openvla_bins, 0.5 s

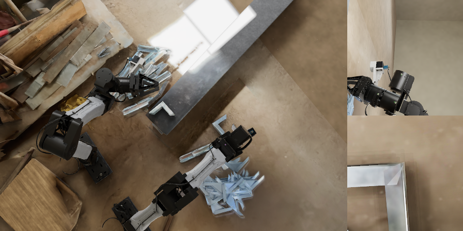R 249 122 1270, 33 1 94, 50 85 -18, 29. L -67 -109 1110, 100 3 0, 1 -22 -98, 49. Camera 1319, 0 -20 -98

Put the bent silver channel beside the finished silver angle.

125 128 115 126 125 129 78 128 128 128 128 128 128 135
